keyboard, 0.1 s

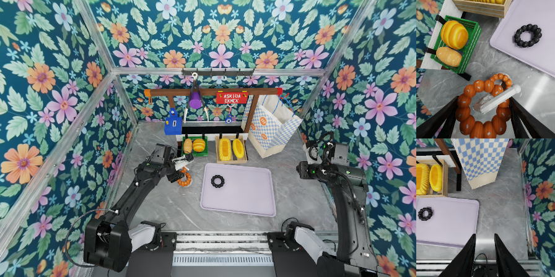R 407 645 358, -1 83 56, 100 1 0, 33. L -134 746 419, 32 81 50, 43 34 -83, 76. Camera 901, 1 78 63, 100 -1 0

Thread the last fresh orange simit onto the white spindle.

R> x1 L> f1 k1 l1 x5
